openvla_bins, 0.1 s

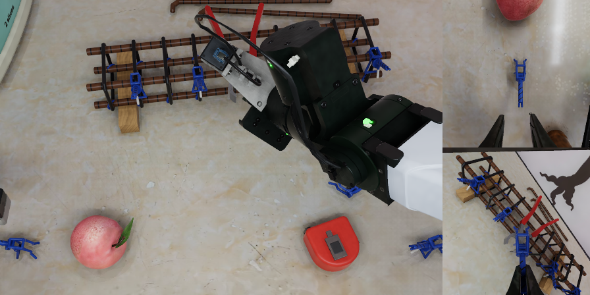R 48 -81 636, -32 -34 89, 55 -83 -12, 7. L -338 104 646, 26 43 86, 0 89 -45, 31. Camera 710, -1 -47 -88

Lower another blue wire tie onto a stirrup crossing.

131 124 129 121 130 140 0 128 128 128 128 128 128 81
